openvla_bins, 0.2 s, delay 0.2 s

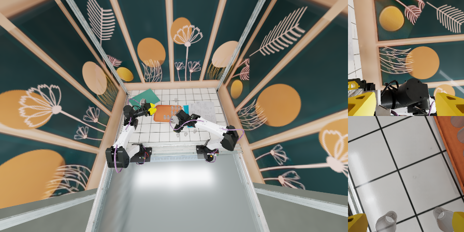R 20 88 864, -48 29 83, 34 -81 48, 70. L -153 -64 756, 93 -34 13, -2 -42 -91, 51. Camera 946, -2 -49 -87

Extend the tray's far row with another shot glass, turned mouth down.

136 142 126 130 126 132 192 128 128 128 128 128 128 142
